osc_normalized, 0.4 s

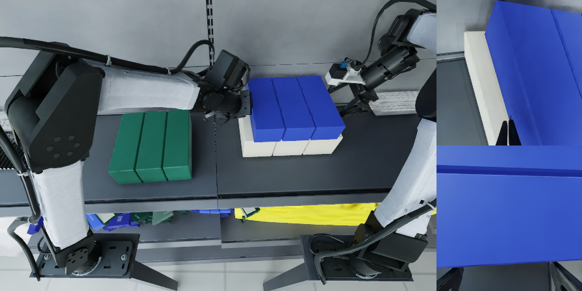R 407 -343 127, 7 50 -86, 100 2 10, 91. L 385 -70 115, 51 -50 -70, -25 -86 43, 0. Camera -83 2 571, 59 1 -80, 1 -100 -1

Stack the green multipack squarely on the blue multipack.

[-0.064, 0.011, 0.285, -0.002, -0.041, 0.014, -1.00, -0.087, 0.138, 0.067, -0.007, 0.013, -0.037, 1.00]
